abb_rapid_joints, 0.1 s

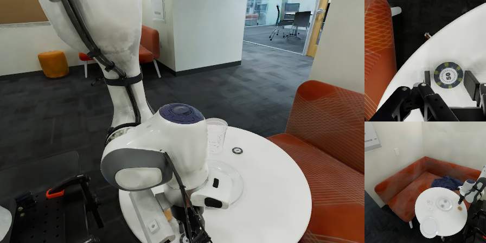R joints -19 36 -1 -143 0 179 -21, 405 -150 13, -1 0 -100, 1 100 0, 50. Camera 279 -407 509, 38 77 -51, 88 -46 -5
MoveAbsJ [-19.5,36.0,-0.9,-142.6,-0.4,179.1,-20.9], vmax, fine, tool0;
g_MoveTo 50.1;

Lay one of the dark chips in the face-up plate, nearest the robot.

MoveAbsJ [-19.3,36.0,-0.9,-142.5,-0.7,179.1,-20.9], vmax, fine, tool0;
g_MoveTo 19.9;
